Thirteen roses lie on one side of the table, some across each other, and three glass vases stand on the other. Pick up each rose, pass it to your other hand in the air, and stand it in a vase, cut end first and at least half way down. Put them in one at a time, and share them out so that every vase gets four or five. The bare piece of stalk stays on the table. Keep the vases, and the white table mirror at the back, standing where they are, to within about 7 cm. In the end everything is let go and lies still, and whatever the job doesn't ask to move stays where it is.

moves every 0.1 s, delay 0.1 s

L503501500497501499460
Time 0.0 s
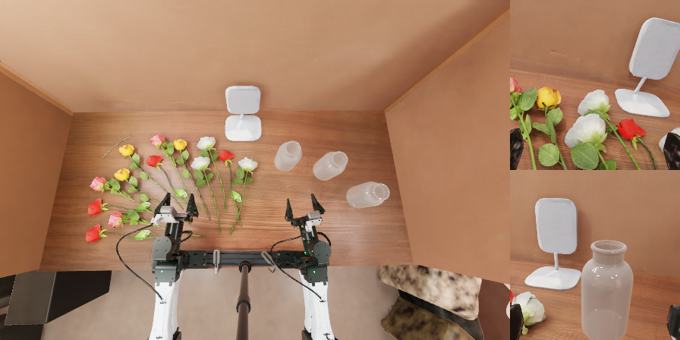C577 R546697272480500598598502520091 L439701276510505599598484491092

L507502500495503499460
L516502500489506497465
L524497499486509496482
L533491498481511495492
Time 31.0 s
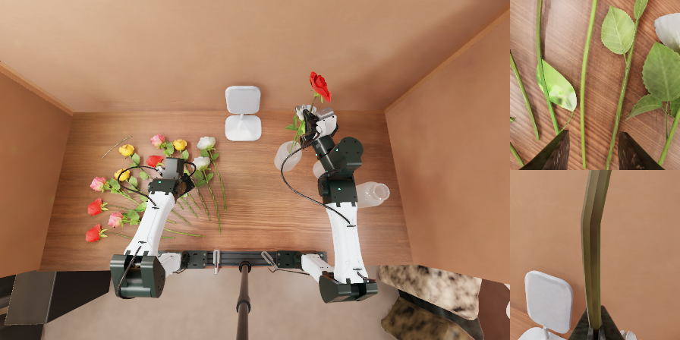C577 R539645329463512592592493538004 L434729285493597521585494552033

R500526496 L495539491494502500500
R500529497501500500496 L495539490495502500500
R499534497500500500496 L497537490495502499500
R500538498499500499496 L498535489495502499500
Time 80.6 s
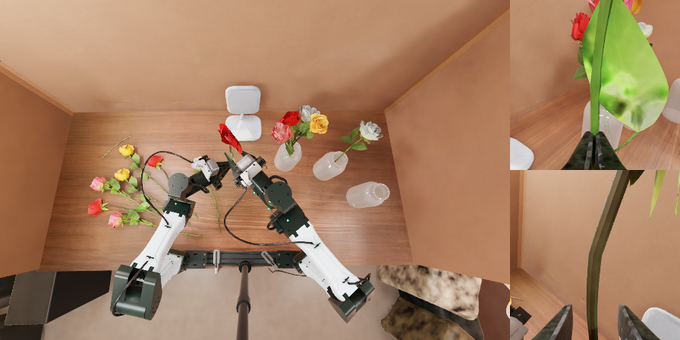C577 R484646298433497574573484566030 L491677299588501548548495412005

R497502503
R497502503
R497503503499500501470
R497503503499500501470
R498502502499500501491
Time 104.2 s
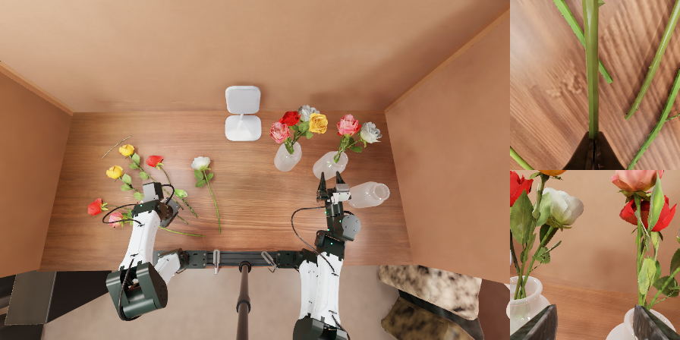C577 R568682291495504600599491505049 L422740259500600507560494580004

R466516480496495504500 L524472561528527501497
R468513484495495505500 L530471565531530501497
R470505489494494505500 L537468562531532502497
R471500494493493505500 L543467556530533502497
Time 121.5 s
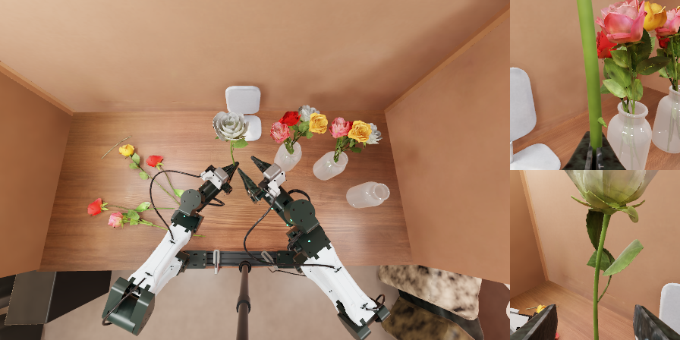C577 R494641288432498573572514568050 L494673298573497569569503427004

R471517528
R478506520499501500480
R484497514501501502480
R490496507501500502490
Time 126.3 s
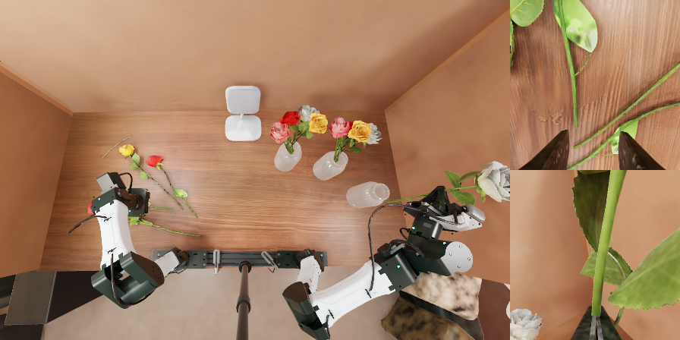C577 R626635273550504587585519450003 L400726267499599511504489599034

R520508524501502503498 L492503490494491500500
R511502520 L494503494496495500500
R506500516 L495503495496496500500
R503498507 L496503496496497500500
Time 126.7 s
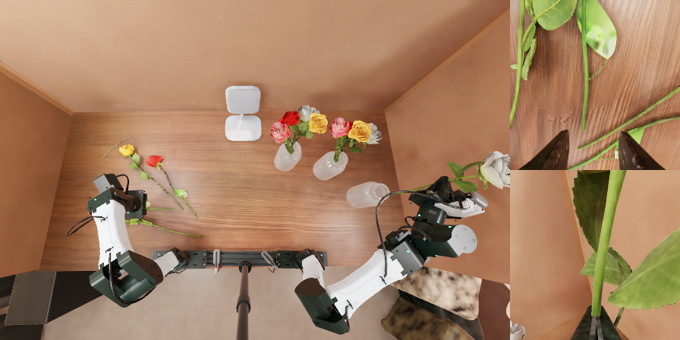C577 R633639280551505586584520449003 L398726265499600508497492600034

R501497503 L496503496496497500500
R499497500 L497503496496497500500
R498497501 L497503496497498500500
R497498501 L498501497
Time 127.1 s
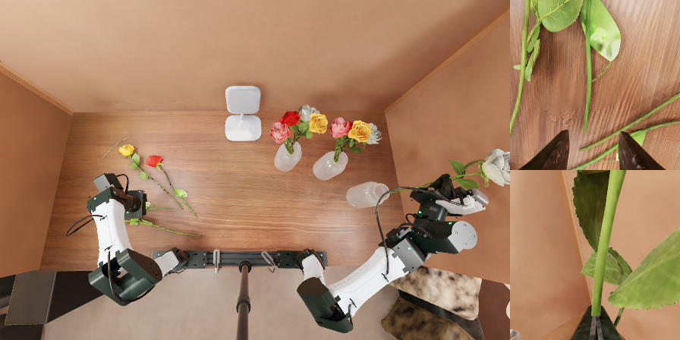C577 R635639281552505585583520448003 L398727264499600505495495600034

R497498501 L498500499
R498498500
R498498500
R498499500
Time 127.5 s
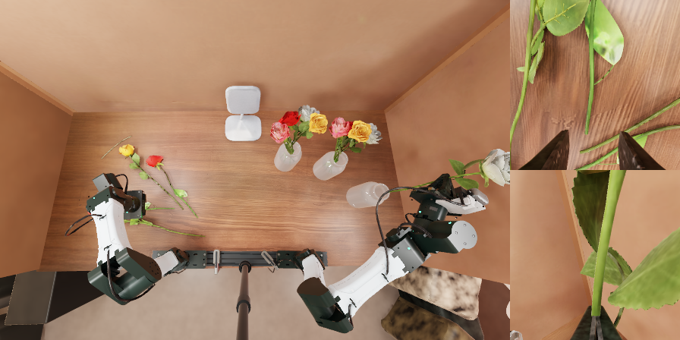C577 R634638282552505585583521448003 L397727264498600504495496600034

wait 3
R499501500 L500503500
R499503501 L500506499
R499509501 L499512499
R500515502 L498519498
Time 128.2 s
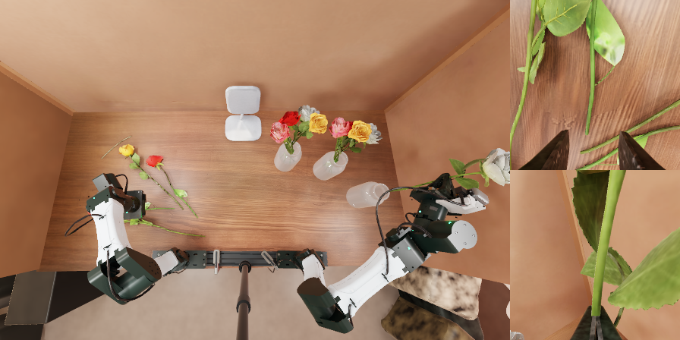C577 R634637282552504585583521449003 L397727264498600504494496600034

R501530502499499502498 L500528495
R502542503498499504498 L502535491497501497500
R503551503497499505498 L504538490497501497500
R504554503498499505498 L505539491497502497500
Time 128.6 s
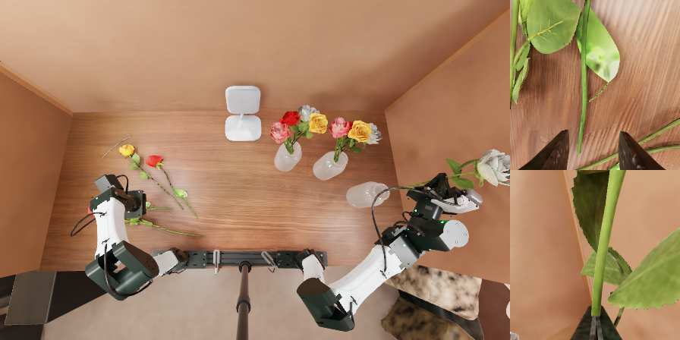C577 R635642283552502585584521449003 L394734265497600506493494600034

R505559503498499506498 L507536491497502497500
R507564503497499507498 L507534491497502497500
R508571503496499509498 L508529491498502497500
R507577503496499510498 L508527491498502497500
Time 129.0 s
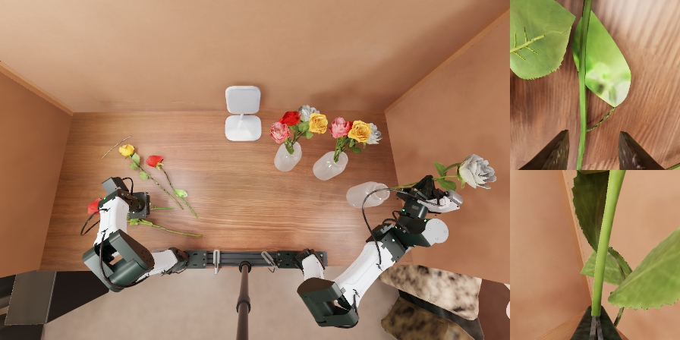C577 R636655284552500586584521449003 L393744265498600505492495600034

R503580501496499510498 L508522491498502498500
R500578499496499510498 L509519492498502498500
R498572497496499510498 L509515492498502498500
R496567496496499510498 L508512492498502498500
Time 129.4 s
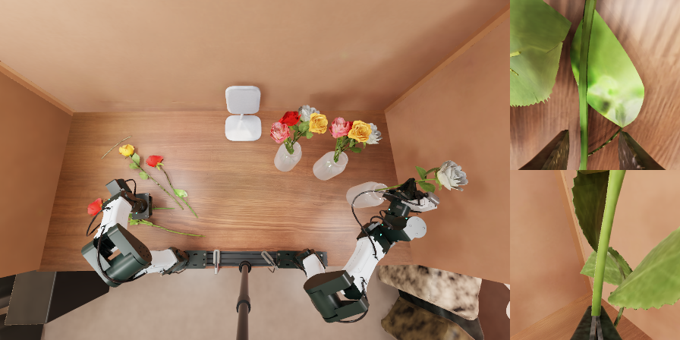C577 R637673285551502586583525450003 L394749264498600505492495600034

R495556495496499508498 L508510493498502498500
R495548494496499508498 L508508493498502498500
R496537494497499506498 L508508493498502498500
R496530495497499506498 L508507493499502498500
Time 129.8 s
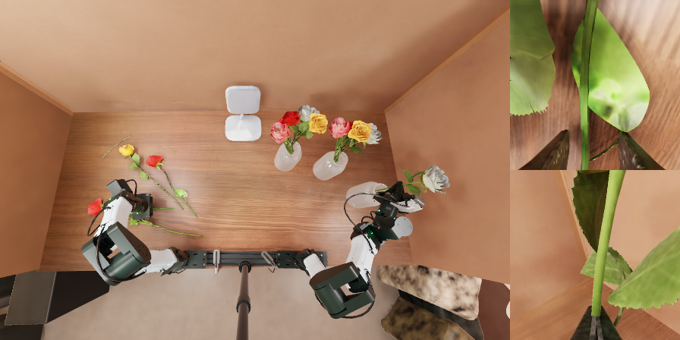C577 R636685285551505586582528450003 L394750264498600504492495600034

R497526494497499505524 L508507493499502498500
R497523494497499505524 L506505495499502498500
R495521490497499505515 L503502498500502499466
R493521486496500505500 L502501500500501499466
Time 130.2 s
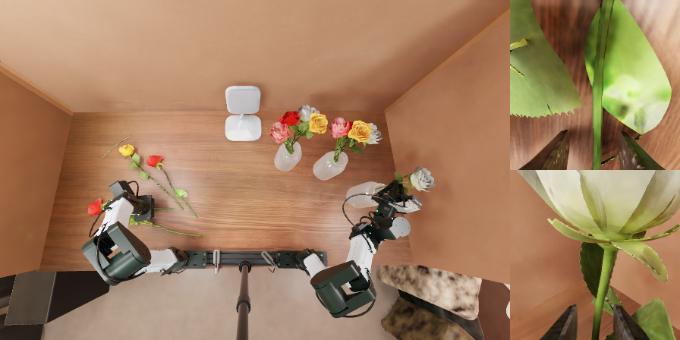C577 R636686285551505586582529450025 L395752262499600503494497600022

R489517477497500504500 L502501500500501499490
R484511470498500503500
R478506464498499502500 L502500500
R472506463498497502500 L502499500
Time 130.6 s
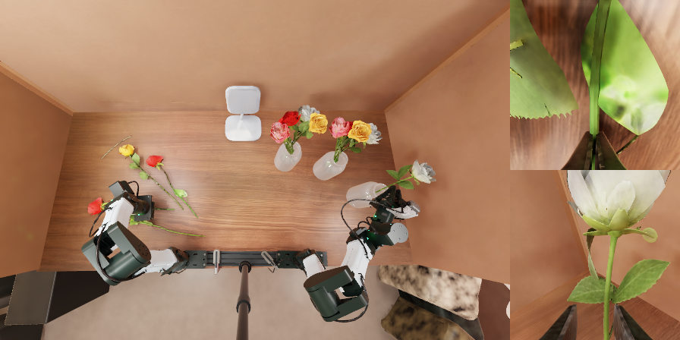C577 R633687279552507585580530448025 L395752262499600503494497600005

R463506466499496501500 L501494500
R456507470499494501500 L501488501
R451510476499493501525 L500476504501500501496
R449511481500493501525 L497464508503501502496
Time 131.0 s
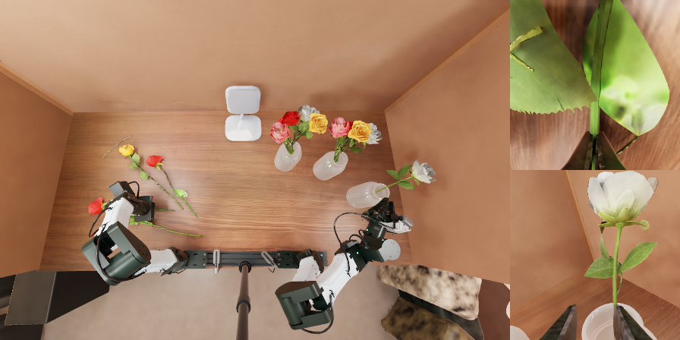C577 R621684268551506586581530450032 L396752260501600500495500600005

R449514490500491501512 L494455521509504505496
R452516496500490501500 L492451532514508508496
R455513506499487501500 L498456543518515510496
R456510513498485502500 L505462550520521511496
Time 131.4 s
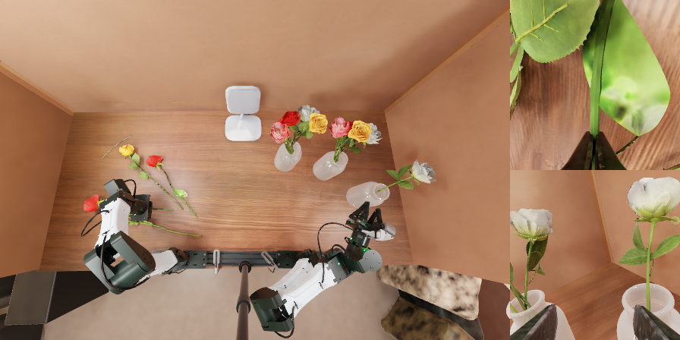C577 R605682264544502590586527457050 L397742263500600504499496600005

R458505521496483501500 L514468558523526511496
R459495524495483499500 L519470564525530512496
R460483525496483496500 L528470562525532511496
R462474525497484493500 L535472556524533511496
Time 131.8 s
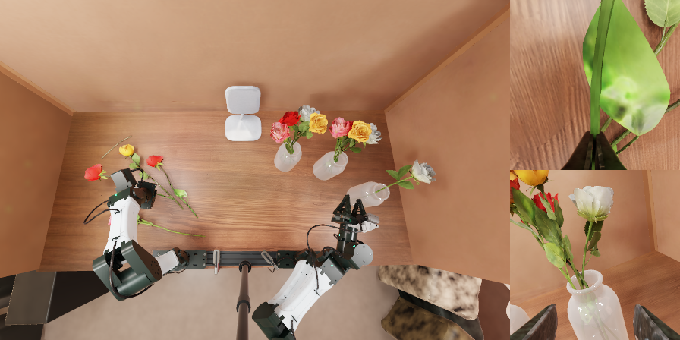C577 R588681272522505597593528477050 L401735282493595529528474592005

R462477524496485492500 L542472549523533510496
R461480523495485492500 L546469545523533511496
R459480519496485491500 L551465541524533511496
R458479517497485491500 L554462537525533511496
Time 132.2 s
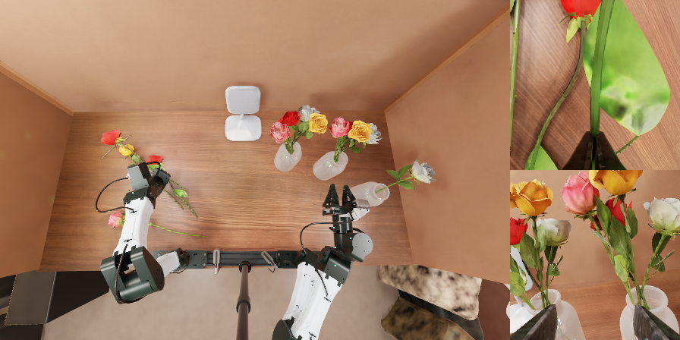C577 R571672280499507600597522499050 L414728299498584555561458567005

R456480513497486491500 L558460531525533510496
R455481511498486491500 L561459527525533510496
R455482508498486490500 L564456521526532510496
R455483506499486490500 L566454515527532511496
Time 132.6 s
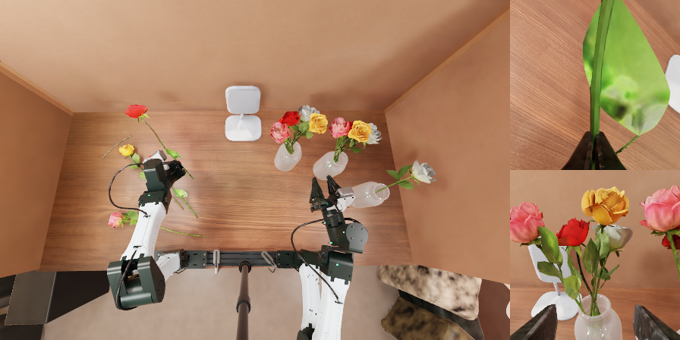C577 R553663284478510597597516521050 L432718311512566574582451529005

R454483502499486490500 L568452507527531510496
R453484499500486490500 L569451502528531510496
R453483495501486489500 L570449494529530510496
R453484493501486489500 L570449488529530509496
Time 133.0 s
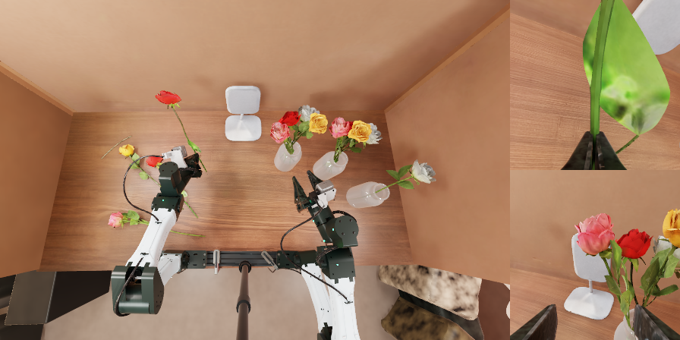C577 R535656283459513590591509540050 L454705315533544584589457486005

R454485489501486489500 L568448479530529509496
R455486487502486490500 L566447474531528508496
R460488486503488491500 L559452469529525507496
R465490486503490491500 L552456467527523505496
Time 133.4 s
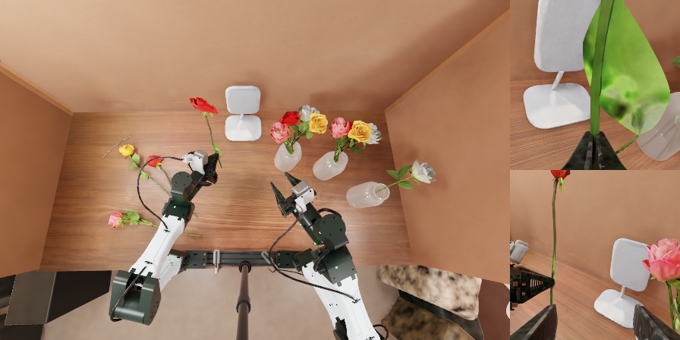C577 R517650278442517580581501558050 L476690310556520580582475449005

R474494489502493492500 L539465470522518504496
R481496493502495493500 L530471474518514503496
R491500497502498495500 L519478481512509502496
R496502500501499496500 L512482486508506501496
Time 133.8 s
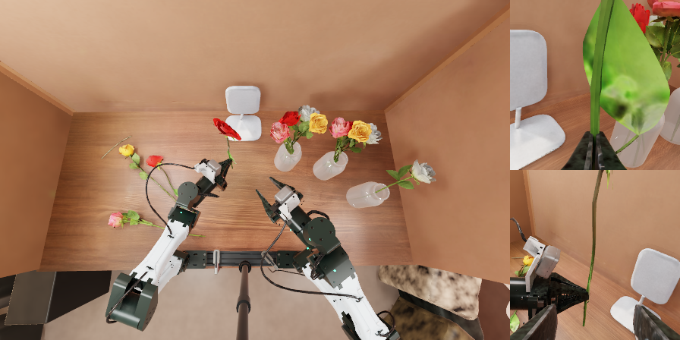C577 R508646273435518574574495567050 L488681302569506572572490431005

R499505502500500496500 L507484490506504500496
R500504502500501497500 L506485492505503499496
R500504502 L505486492504503498496
R500505503 L505486492504503498496
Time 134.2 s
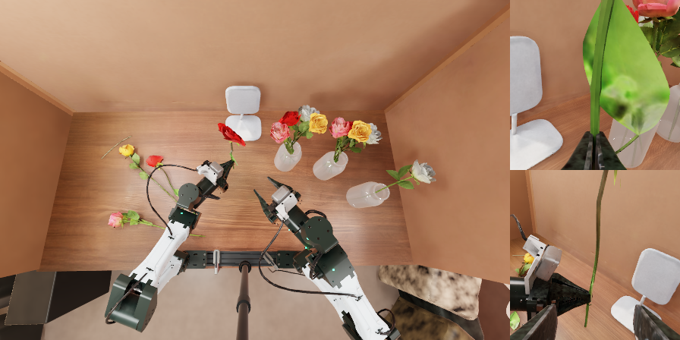C577 R507647273435520573574494567050 L489681301571505571571493430005

R500504502 L505487493504503498496
R500504502 L504489494503502499496
R500503501 L503494496
L501497498
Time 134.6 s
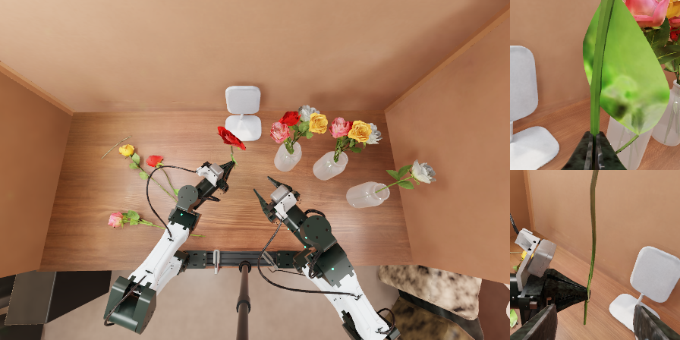C577 R507648274436521574574493567050 L490678300572502569569495428005

hold
hold
hold
hold
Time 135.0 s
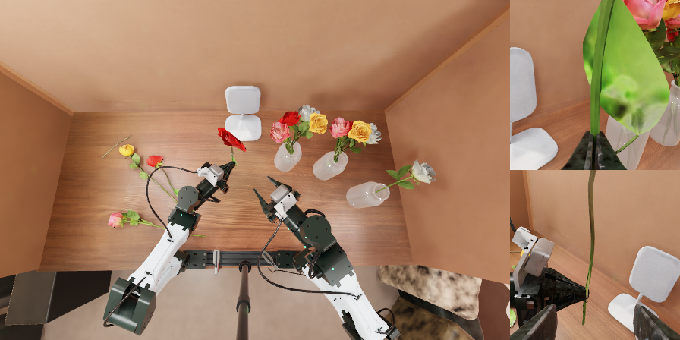C577 R507648274436521574574492567050 L490677299572502569569495428005

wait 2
R497500503501499501500
R494500505502499502500
R487501512505499505500
R482505517506499506500
R475515523506498506500
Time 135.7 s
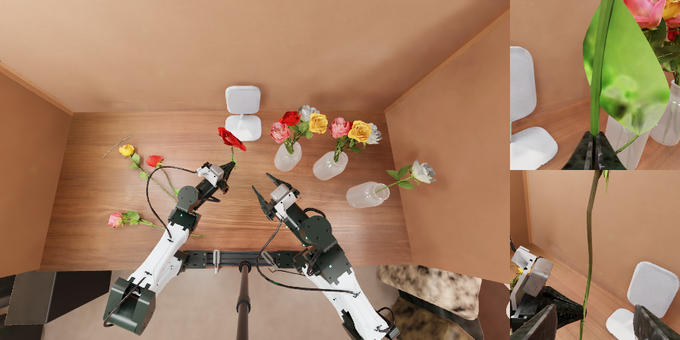C577 R505643276435511575574491566050 L490677299572502569569494428005

R471519528505498506500
R468522531503499504500
R466524532500499503500
R469519530
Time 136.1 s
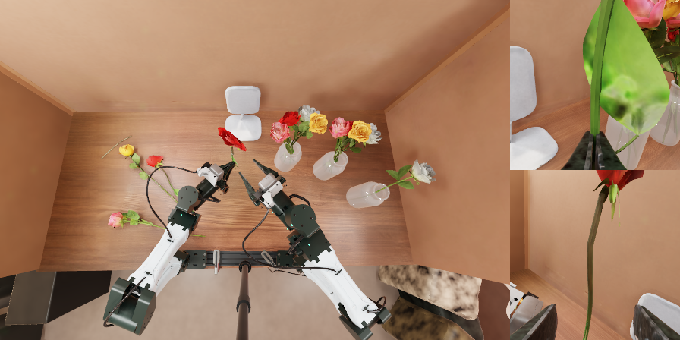C577 R495643286433496574574489566050 L490677299572502569569494428005

R472514529498500501500
R478506524499500501480
R484494518501500503480
R492490510501500503490
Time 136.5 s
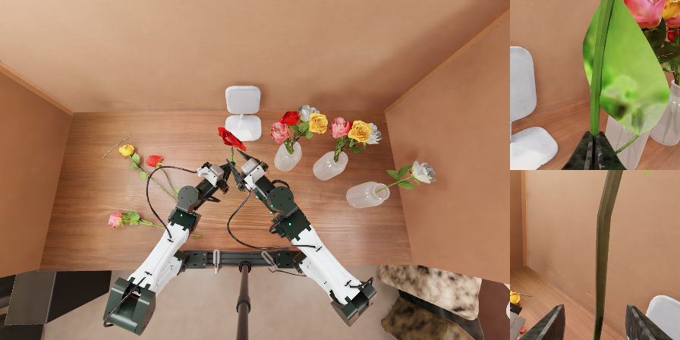C577 R486649295432499574573490567035 L490677299572502569569494428005

R495491507501500503500
R498493504
R498494503
R499495502
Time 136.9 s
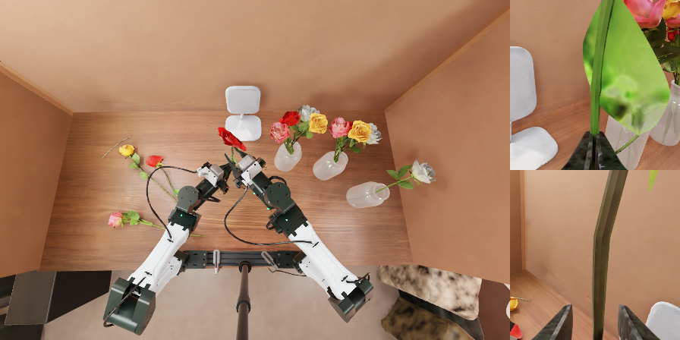C577 R484648297432498574573490567030 L490677299572502569569494428005

R499494501
R499495501500500502470
R500495502500500502470
R500496501500500502491
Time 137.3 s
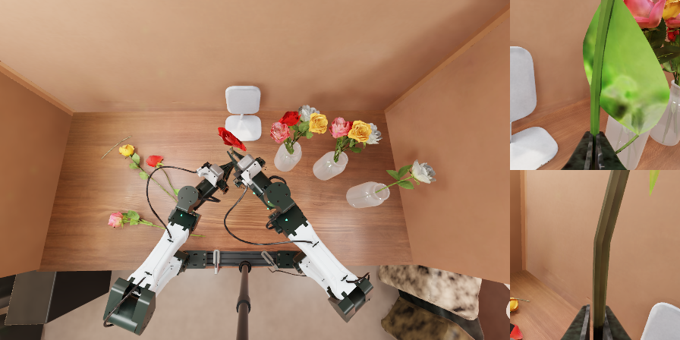C577 R484648297432497574573490567007 L490677299572502569569495428005

R500496501
R500496501
R500497501
R500497501
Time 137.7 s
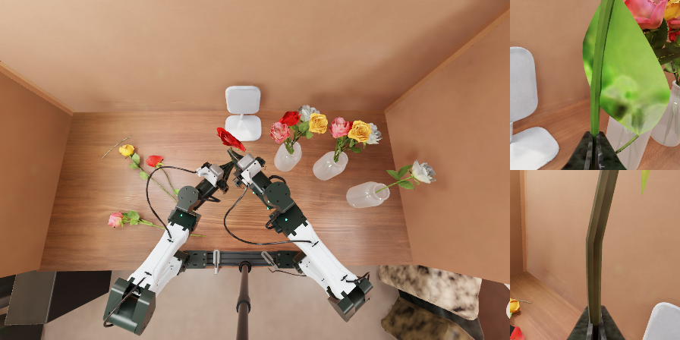C577 R484648298432497574573491567005 L490677299572502570570495428005

R501497500
R501496500 L498499496501501500530
R502496500 L495499493501501500530
R506492498 L487502489499500499518
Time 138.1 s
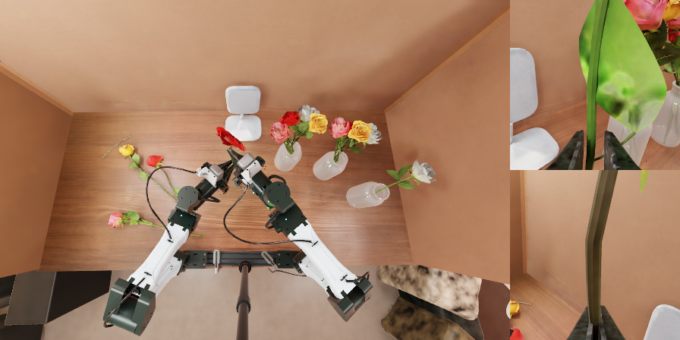C577 R483646298432496573573491567005 L490676299572501569569495428025

R509492496 L481509487496498499500
R520486495499502499496 L473523491488495500500
R531479495500503499496 L470533495483493499500
R549472499501506500496 L468541503476489498500
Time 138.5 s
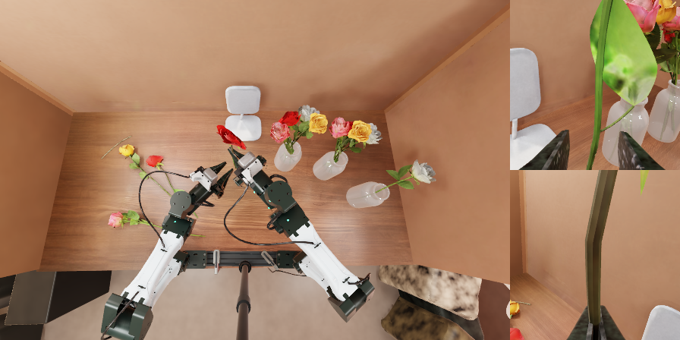C577 R486644298433498574574491566005 L485676295571504570570493429033

R559470501502508500496 L467548509471486497500
R568478507501511499496 L466551513467482496492
R571488511500512498496 L464547516467479496492
R575496512499514498496 L461544515467476497500
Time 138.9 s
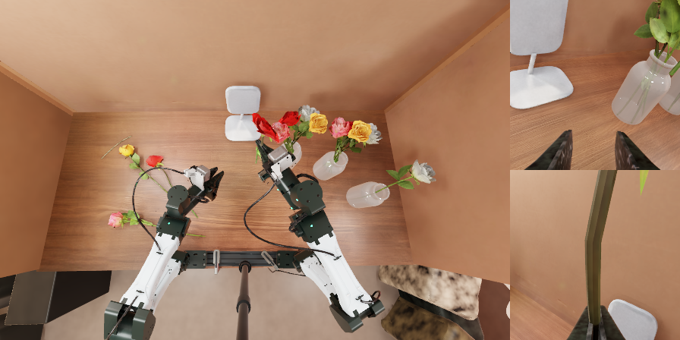C577 R507635301445497583583491555005 L476693296562530572578472444028

R576500509498514497496 L458541513468474498500
R576500502498514497496 L457539506469472499500
R576498496499514497496 L456538502470472500500
R575497488499515498496 L455536495470471501500
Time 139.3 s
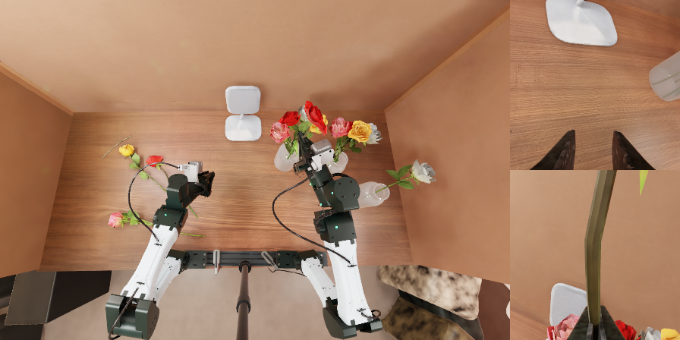C577 R535635307465500594593491535005 L465709296546559566588458477026

R574498483498515498496 L454535490470471502500
R572499476498515498496 L455531484470471503500
R571500471498516498496 L456528480470471504500
R567501464498516498496 L458523474470471506500
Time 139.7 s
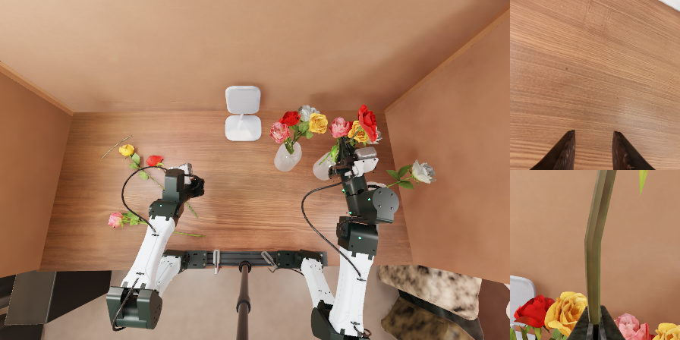C577 R564634303488502599599491512005 L452721288528583548590460516026

R564501460497517499496 L458520470470471507500
R559501453497517499496 L461514469472473508500
R555502449497518499496 L464510471475475509500
R549502443497518499496 L470506476480479508500
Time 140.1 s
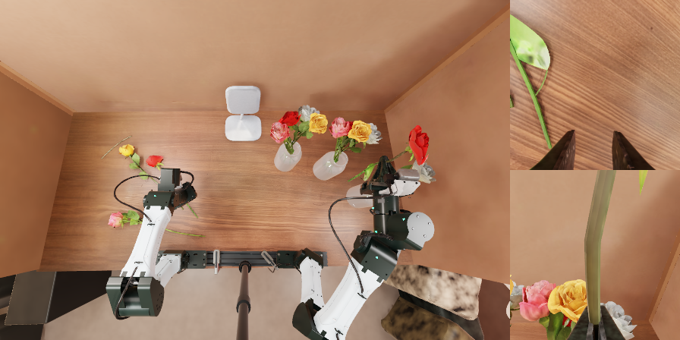C577 R590633289515505599598490485005 L441726275514597520584478549026

R544503440497519500496 L474504480484482508500
R536503446498517500496 L480503488489487507500
R530504454498515500496 L485503494493490506500
R527506473498511501496 L488504498496493505500
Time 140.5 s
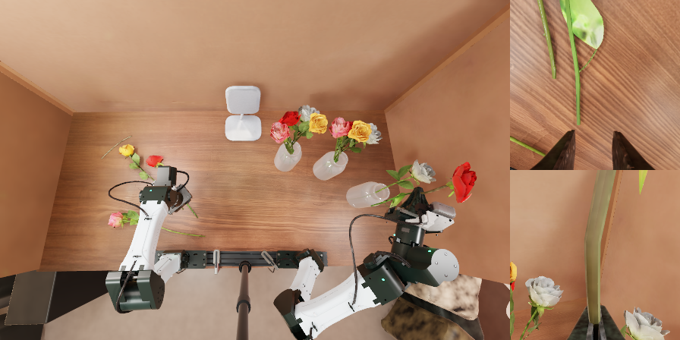C577 R609632269542507590590489459005 L436726269507600507578490562026

R527508487498509502496 L489504498496494504500
R528510510498505502496 L490505498496495504500
R532511525498503502496 L490505498497496504500
R532518538498503504496 L491505498497496504500
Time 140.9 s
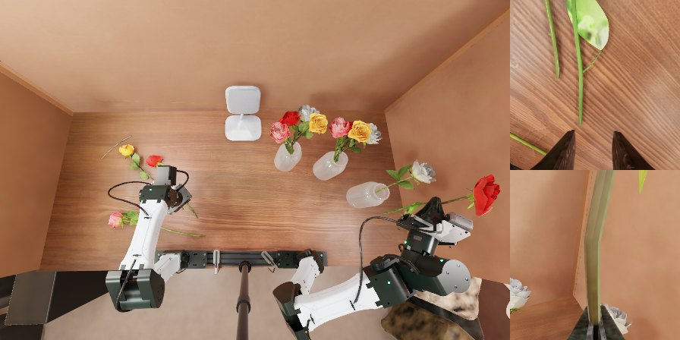C577 R618631266551505586586487450005 L435726269506600505577492564026

R528520544498503504496 L492503499498497503500
R521519539498503504496 L495502499498498502500
R515514532499504503496 L497501499
R510510522500504502496
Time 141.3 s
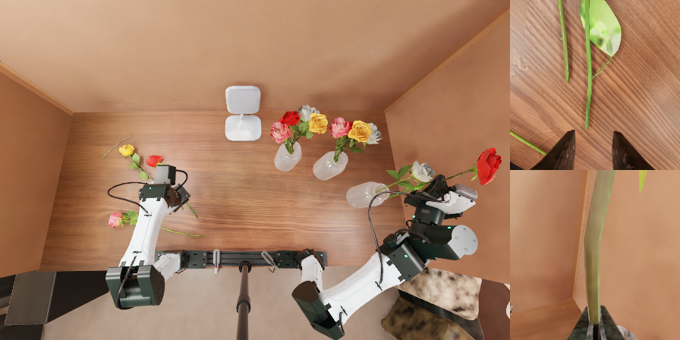C577 R628636281550508586587488451005 L433727269503600503575496566026

R506509516500503502496
R504508507499503503496
R502507503499502503496
R500506500499501503496
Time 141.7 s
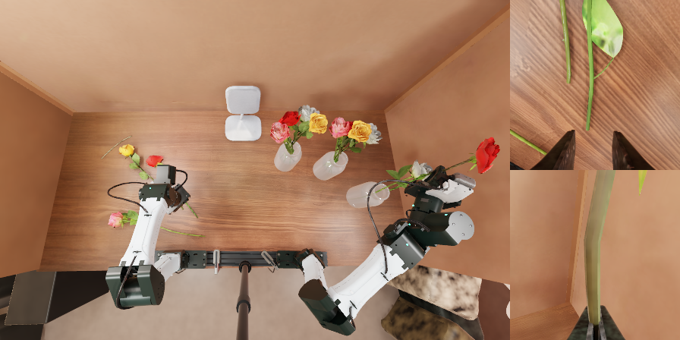C577 R630637286552507585585488449005 L433727269502600503575496566026

R499507500
R499507501
R498507501499500503496
R499507501
R499506500
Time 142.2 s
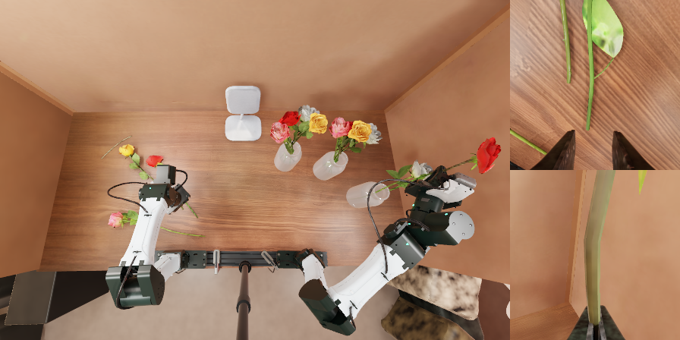C577 R630637286552508585585489449005 L433727269502600503575496566026

R499505500
R499504500
R499504500
R500503500
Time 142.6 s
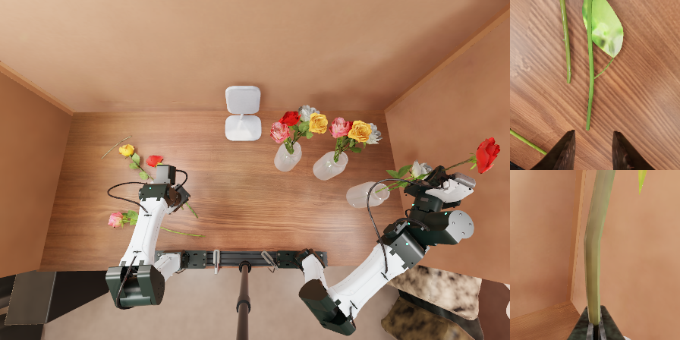C577 R630638286552509585585490449005 L433727269502600503575496566026

R500503500
R500503500
R500503500
R500503500
R500503500
R500503500
R500503500
R499502500
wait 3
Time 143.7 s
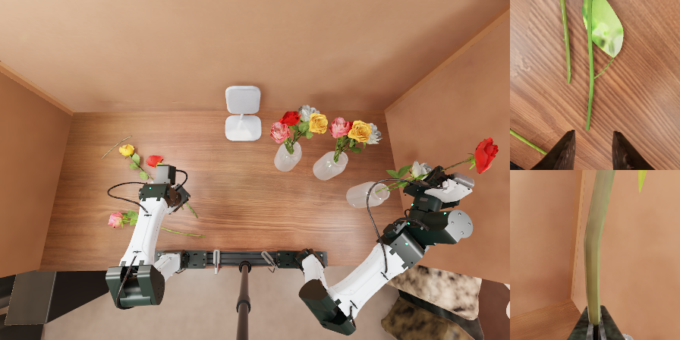C577 R630639286552510585585490449005 L433727269502600503575496566026

hold
R500500500 L500503500
R501501499 L500505500
R502506499 L500512500
R502510499501500499496 L499518499
R503517499 L499528495499499500500
R503523498 L499535489497499499500
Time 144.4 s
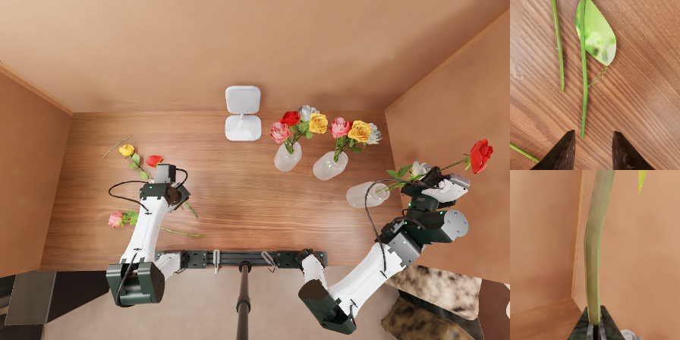C577 R631642287552510585585490449005 L433729271502600506575494566026

R503531498 L500538488496499499500
R502535499499500500496 L500537488496499499500
R502540500498500500496 L501535488496500500500
R503543500497500500496 L502533488496500500500
